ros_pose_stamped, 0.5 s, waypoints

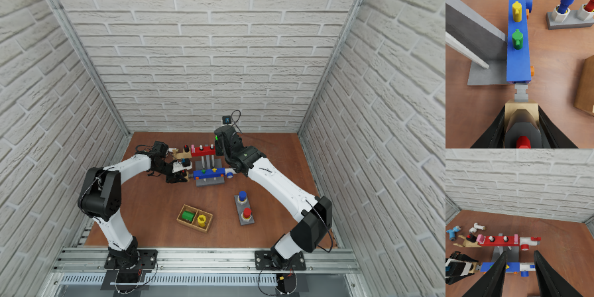R 387 -81 318, 86 12 -49, 14 -99 0, 40. L 351 124 81, 10 -64 -76, -99 -12 -2, 37. Camera -140 -73 889, 64 1 -77, 1 -100 0
right_pose: {position: {x: 0.3866, y: -0.0814, z: 0.3177}, orientation: {x: -0.862, y: -0.060, z: -0.502, w: 0.034}}
right_gripper: {position: 0.0398}
left_pose: {position: {x: 0.3508, y: 0.1239, z: 0.0806}, orientation: {x: 0.700, y: -0.624, z: 0.266, w: 0.223}}
left_gripper: {position: 0.0370}

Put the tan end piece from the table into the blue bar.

right_pose: {position: {x: 0.3866, y: -0.0813, z: 0.3180}, orientation: {x: -0.863, y: -0.060, z: -0.501, w: 0.034}}
right_gripper: {position: 0.0399}
left_pose: {position: {x: 0.3530, y: 0.1236, z: 0.0795}, orientation: {x: 0.710, y: -0.613, z: 0.264, w: 0.223}}
left_gripper: {position: 0.0000}
